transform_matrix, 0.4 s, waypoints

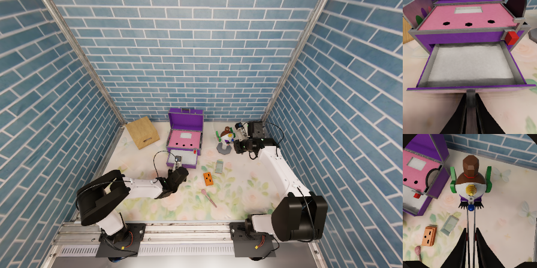R 376 -265 189, 57 19 -80, 32 -95 0, 17. L 314 58 37, 82 -8 -57, -10 -100 0, 14. Camera -54 -58 801, 64 -1 -77, -1 -100 1
right matrix: 0.762 0.316 0.566 0.376 0.250 -0.949 0.192 -0.265 0.598 -0.005 -0.802 0.189; gripper: 0.017
left matrix: 0.571 -0.096 0.815 0.314 -0.056 -0.995 -0.079 0.058 0.819 -0.001 -0.574 0.037; gripper: 0.014

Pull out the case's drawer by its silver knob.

right matrix: 0.762 0.316 0.565 0.375 0.250 -0.949 0.193 -0.265 0.597 -0.005 -0.802 0.189; gripper: 0.014
left matrix: 0.568 -0.096 0.817 0.294 -0.050 -0.995 -0.083 0.062 0.821 0.006 -0.571 0.036; gripper: 0.000
